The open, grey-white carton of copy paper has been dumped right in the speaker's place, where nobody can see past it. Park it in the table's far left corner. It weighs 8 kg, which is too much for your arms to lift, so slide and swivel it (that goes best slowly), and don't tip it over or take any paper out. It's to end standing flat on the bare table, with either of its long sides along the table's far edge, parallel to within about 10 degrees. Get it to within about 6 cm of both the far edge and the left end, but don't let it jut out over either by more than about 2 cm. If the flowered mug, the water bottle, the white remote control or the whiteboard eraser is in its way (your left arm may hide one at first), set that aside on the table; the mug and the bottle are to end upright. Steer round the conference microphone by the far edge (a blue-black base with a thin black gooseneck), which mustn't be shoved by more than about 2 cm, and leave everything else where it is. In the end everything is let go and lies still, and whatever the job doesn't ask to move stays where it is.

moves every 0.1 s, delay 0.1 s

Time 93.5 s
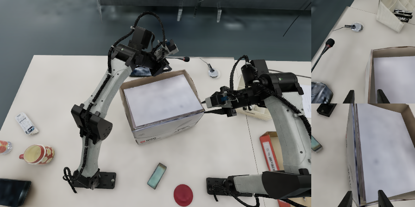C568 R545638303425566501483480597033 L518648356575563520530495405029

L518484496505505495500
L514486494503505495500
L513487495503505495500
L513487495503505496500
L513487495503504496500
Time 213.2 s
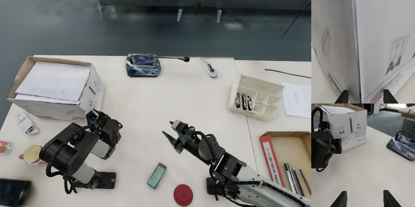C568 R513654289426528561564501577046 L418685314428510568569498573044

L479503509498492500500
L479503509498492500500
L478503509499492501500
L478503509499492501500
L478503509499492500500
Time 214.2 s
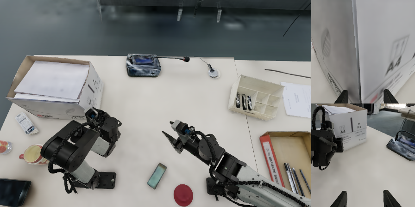C568 R513654289426528561564501577046 L417685317427510567568498574044

L476503509498492501500
L476503509498491501500
L476503508499491501500
L476503508499491501500
L476503508498491500500
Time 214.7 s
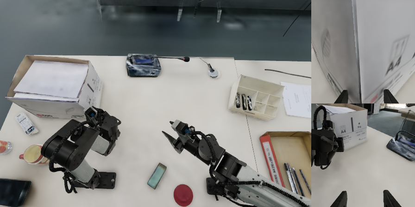C568 R513654289426528561564501577046 L417685318426510567567498574045

L475503508498491500500
L475503508498491500500
L475503508498492501500
L474503507498492501500
L474503508499491500500
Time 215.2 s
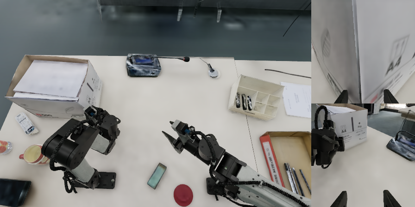C568 R513654289426528561564501577046 L416685319426510567567498574045

L474503508499491500500
L474503508498491500500
L474503508499491500500
L473503507499491501500
L473503507499491501500
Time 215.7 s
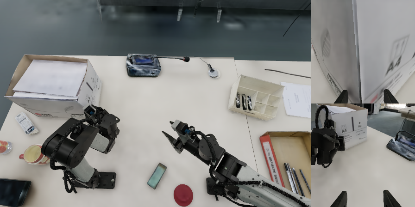C568 R513654289426528561564501577046 L415685320426510566566498575045

L473503508499491501500
L473503508498491500500
L472503508498491500500
L472503507498491500500
L472503507498491500500
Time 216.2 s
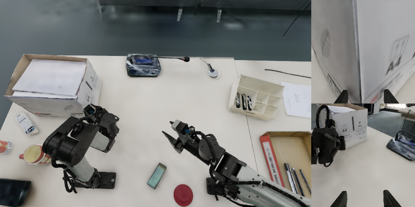C568 R513654289426528561564501577046 L414685321425510566566498575045

L472503507498491500500
L472503507498490501500
L471503507498490501500
L471503507499490501500
L471503506499490501500
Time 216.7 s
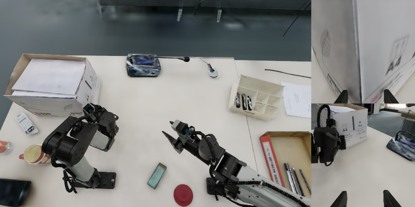C568 R513654289426528561564501577046 L414685322425510566566498575045

L471503506499490500500
L471503506498490500500
L470503506498490500500
L470503507498490500500
L470503506498490501500
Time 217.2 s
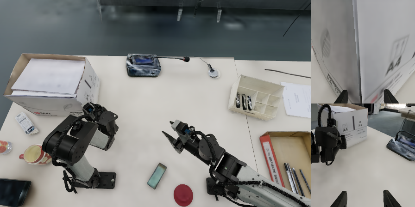C568 R513654289426528561564501577046 L413685323425510565565498576045

L469503506499490501500
L469503506499490501500
L469503506499490501500
L469503506498490500500
L470503505498490500500
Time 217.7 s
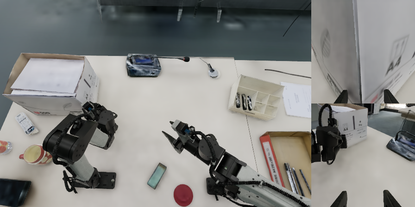C568 R513654289426528561564501577046 L412685324424510565565498576045

L470503504498490500500
L471503504498490500500
L471503503498490500500
L500500500500500500500
hold
L499500499
L498500499
L498500499
L498500499
L498500499
L498500499
L498500499
hold
L498500499
hold
L491503499499496500500
L484505499498493501500
L483505498498492501500
L481505497497491501500
L480505498497491501500
L479506499497491501500
L479505499497491501500
L479506499497491501500
L479506499497491501500
L479506499497491501500
L479506500497491501500
L479506500497491501500
L479506500497491501500
L479506500497491501500
L479506500497491501500
L479506500497490501500
L479506501497490501500
L478506501497490501500
L478506501497490501500
L478506501497490501500
L478506501497490501500
L478506501497490501500
L478506502497490501500
L478506502497490501500
L478506502497490501500
L478506502497490501500
L477506502497490501500
L477506503497489501500
L476506503497489501500
L475506503496489501500
L474506503496489501500
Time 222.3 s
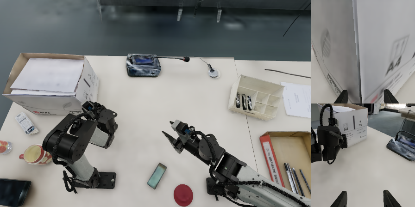C568 R513654289426528561564501577046 L412685324424510564564498577045

L472506503496488501500
L471506504496488501500
L470506504496488501500
L469506504496489501500
L468506504496489501500
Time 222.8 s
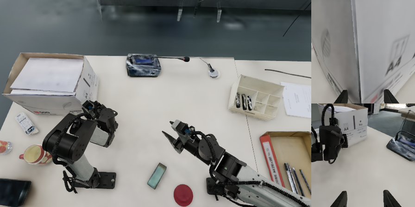C568 R513654289426528561564501577046 L412685325423510563563498578045

L468506504497489501500
L467506505497489501500
L466506505497489501500
L466506505497489501500
L466506504497489501500
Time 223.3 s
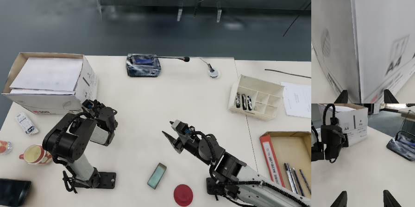C568 R513654289426528561564501577046 L411685326422510562562498578045

L466506504497489501500
L465506503497489501500
L465506503497489501500
L465506504497488501500
L464507504497488501500
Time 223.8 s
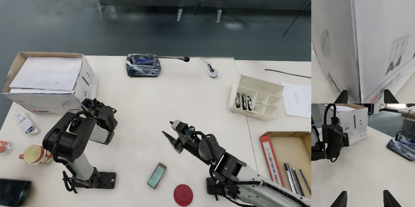C568 R513654289426528561564501577046 L410685327422510562562498578045

L464506504497488501500
L464506503497489501500
L458507502496487501500
L461507504497488501500
L462507504497488501500
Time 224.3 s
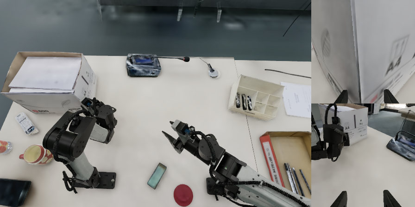C568 R513654289426528561564501577046 L409685328422510561561498579045

L462507503497488501500
L457507502496487501500
L460507503496488501500
L461507503497488501500
L461507502497488501500
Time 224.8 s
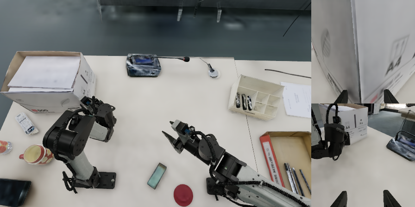C568 R513654289426528561564501577046 L408685330421510561561498579045

L462507501497488501500
L461507501497488501500
L461507501497488501500
L460507501496488500500
L460507501496488500500
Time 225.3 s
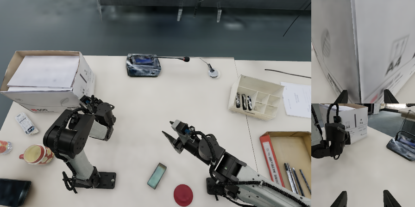C568 R513654289426528561564501577046 L407685331421510560560498580045

L460507501496488500500
L460507501496488501500
L460507500496488501500
L459507500497488501500
L459507500497487501500
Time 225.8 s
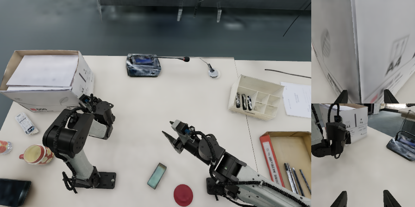C568 R513654289426528561564501577046 L406685332420510560560498580045

L459507500497487501500
L458507500497487501500
L458507500497487501500
L458507499497487501500
L458507499497487500500
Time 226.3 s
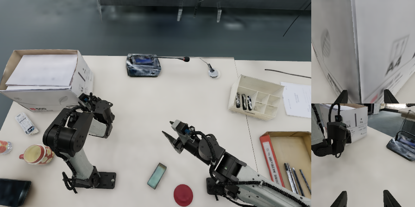C568 R513654289426528561564501577046 L405685333420510559559498581045

L457507499497487500500
L457507499497487500500
L456507499496487501500
L456507499496487501500
L456507498497487501500
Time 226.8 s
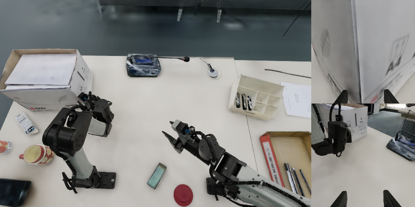C568 R513654289426528561564501577046 L404685334420510559559498581045

L456508498497487501500
L456507498497487501500
L456507498497487501500
L455507497497487500500
L456507497497487500500
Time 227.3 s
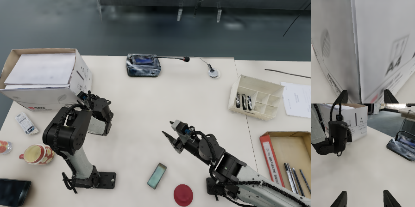C568 R513654289426528561564501577046 L403685335419510558558498581045

L457508496497487500500
L458508495496487501500
L458507495497487501500
L500500500500500500500
hold
L498501499
L497501499
L497501499
L497501499
L497501499
L497501499
L497501499
L497501499
L497501499
L497501499
L487504496499494500500
L477507494498490501500
L474507492497488501500
L472507491497487501500
L471507491497486501500
L470507491497486501500
L470507491497486501500
L470507491497486501500
L470507491497486501500
L470507492497486501500
L470507492497485501500
L470507492497485501500
L469507492497485501500
L469507492496486501500
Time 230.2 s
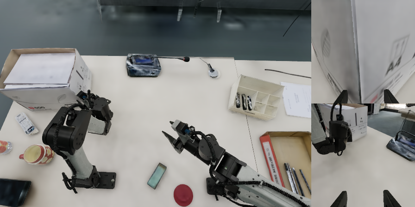C568 R513654289426528561564501577046 L403685336419510558558498582045

L469507492496486501500
L469507493496486501500
L469507493496486501500
L469507493496486501500
L468507493496486501500
L468507493496486501500
L468507493496486501500
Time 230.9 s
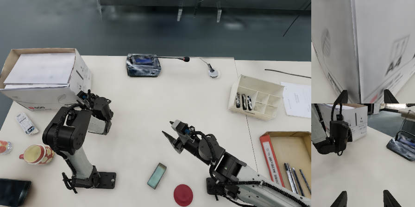C568 R513654289426528561564501577046 L403685336419510557557498582045

L468508494496486501500
L468508494496486501500
L468508494496486501500
L468508494496486501500
L467507494496486502500
L466508494496486502500
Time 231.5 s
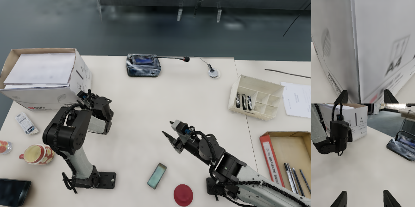C568 R513654289426528561564501577046 L403685336418510556557497582045

L465508494496485502500
L464508494496485501500
L462508494495484501500
L460508494495484501500
L458509494495484502500
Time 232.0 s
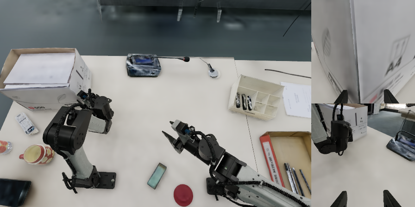C568 R513654289426528561564501577046 L403685336417510555555498583045

L457508493495484502500
L455508494495484501500
L454508494495484501500
L454508494495485501500
L453508493495485501500
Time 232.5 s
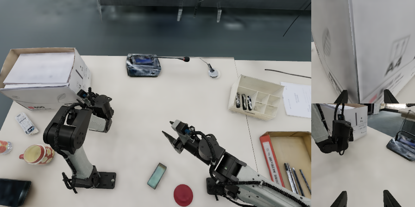C568 R513654289426528561564501577046 L402685337417510554554498584045

L453509493496485501500
L452508493496485501500
L451508494496485501500
L451508494496485501500
L451509493496485501500
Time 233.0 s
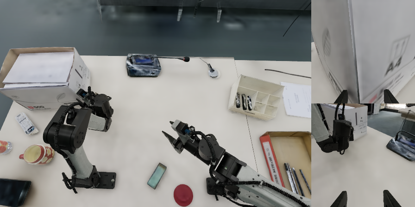C568 R513654289426528561564501577046 L402685338416511554554498584045

L450509493496485501500
L450509492496485501500
L450509492496485501500
L449509492496485501500
L449509492496485501500
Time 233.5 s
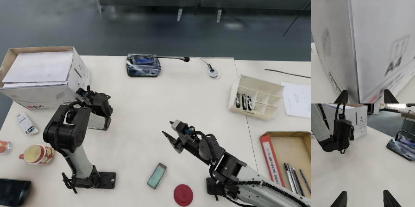C568 R513654289426528561564501577046 L401685339416510553553498585045

L449509492496485501500
L448509492496485501500
L448509491496484501500
L448509491496485501500
L448509491496484501500
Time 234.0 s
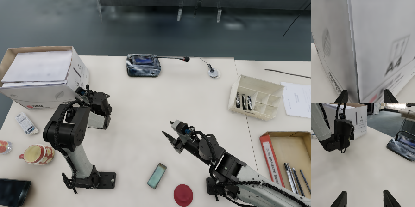C568 R513654289426528561564501577046 L399685340416510553553498585045

L448509491496485501500
L448509490496484501500
L447509490496484501500
L447509490496484501500
L446509490496484501500
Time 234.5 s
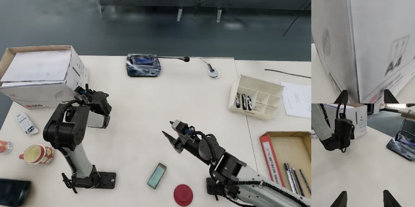C568 R513654289426528561564501577046 L398685341415510552552498585045

L446509490496484501500
L446509489496484501500
L446509489496485501500
L446509488496484500500
L446509489496484500500
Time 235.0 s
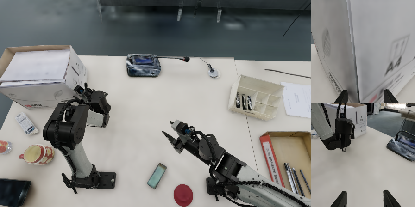C568 R513654289426528561564501577046 L397685342415510552552499585045

L445509489496484500500
L444509489496484501500
L444509488496484501500
L445509488496484501500
L445509488496484501500
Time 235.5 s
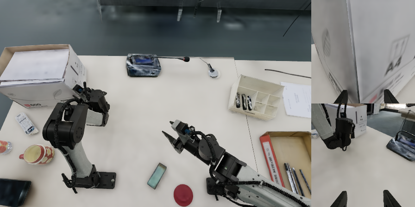C568 R513654289426528561564501577046 L396685343415510551552499586045

L444509488496484501500
L444509487496484500500
L444510487496484500500
L444510487496484500500
L443510487496484501500
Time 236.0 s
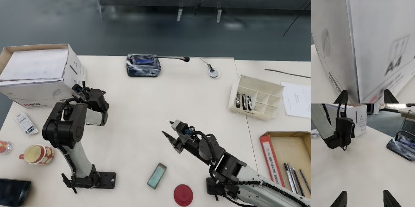C568 R513654289426528561564501577046 L395685344415510551551499586045

L443509487496484501500
L442510487496483501500
L442510487496483500500
L443510486496483500500
L443510486496484500500
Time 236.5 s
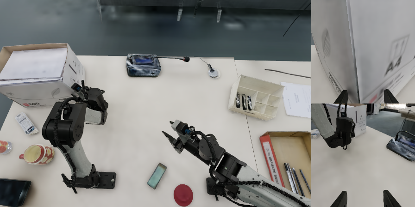C568 R513654289426528561564501577046 L393685345414510551551499586045

L443510485496484500500
L442510485496483501500
L442510486496483501500
L442510485496483501500
L443510484497483500500
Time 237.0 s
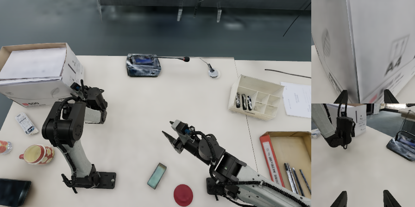C568 R513654289426528561564501577046 L392685345414510550551499586045

L445510483496484500500
L445510483496484500500
L500500500500500500500
hold
L497500498
L496501498
L496501498
L496501498
L496500498
L496501498
L496501498
L496500498
L496500498
L496501498
L507498492
L517496486
L518494471498504499490
L517492460497510498491
L503493456496514497483
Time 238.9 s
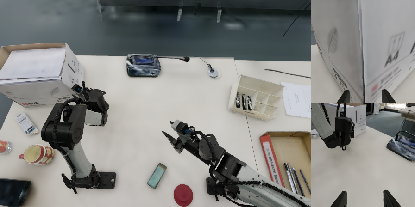C568 R513654289426528561564501577046 L395684340415511552552500585038

L494495463496519496487
L481498478497521495486
L470499488496522496492
L476499499497522497495
L479500505496524497494
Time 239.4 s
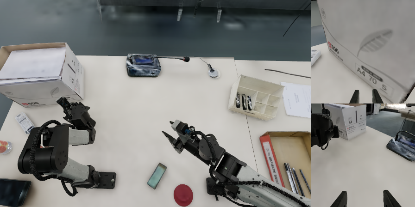C568 R513654289426528561564501577046 L385682325423518562563500578016

L480501509496525497494
L477502508495525497500
L474504508494525497500
L475502512495526497500
L476497515497526498500
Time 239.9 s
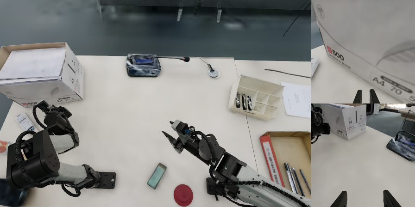C568 R513654289426528561564501577046 L369683322436524573575499566010

L476500518497525498491
L480508520495524497491
L484516520494521496500
L492520522494517496500
L497520522496513497500
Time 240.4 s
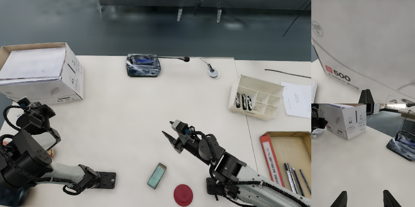C568 R513654289426528561564501577046 L355680327450525583586499552000

L499518521497510497500
L500515516497508498500
L500511514498506499500
L501509513498506499500
L501510511498505499500
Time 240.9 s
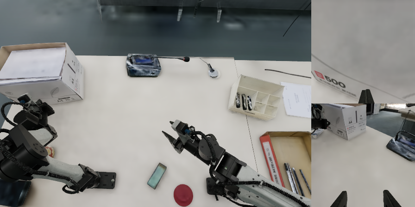C568 R513654289426528561564501577046 L353683331456528585589498546000

L501510511498505499500
L501510512499505499500
L501511513499504499500
L501510513499504499500
L502508513499504499500
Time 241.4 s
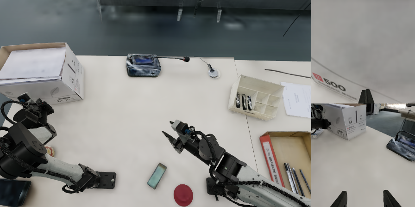C568 R513654289426528561564501577046 L351685333456529585589498546000

L502506513499504499500
L503506511499504499500
L503509509499504499500
L504511508498504498500
L504510508498504498500
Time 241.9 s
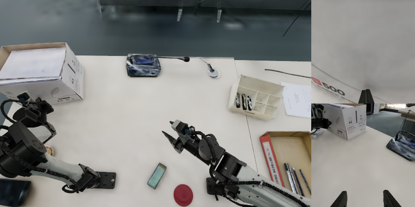C568 R513654289426528561564501577046 L351684334456528586589499546000

L504508508499504499500
L505507507499504499500
L505506505499503499500
L505505505499503499500
L505505505499503499500
L502500507501505501500
L499494508502507502500
L501491510503508503500
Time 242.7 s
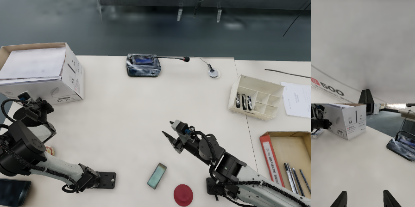C568 R513654289426528561564501577046 L350686335457529586589498545000

L503488511504508504500
L503487512504506504500
L503487513504506504500
L503487514504506504500
L502487514504506504500
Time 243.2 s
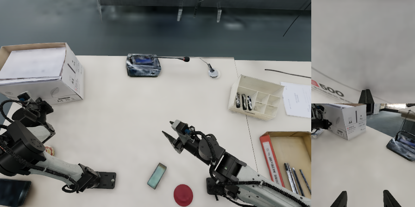C568 R513654289426528561564501577046 L350686335460528587590498543000

L502487515504506504500
L502487515504505504500
L502487515504505504500
L502487515504505504500
L502487515504505504500
L502487515504505504500
L502487515504505504500
L502488515504505504500
L502488515504505504500
L502488515504505504500
L502488515504505504500
L502488515504505504500
L501488516504505504500
L502488516504505504500
L502488516504505504500
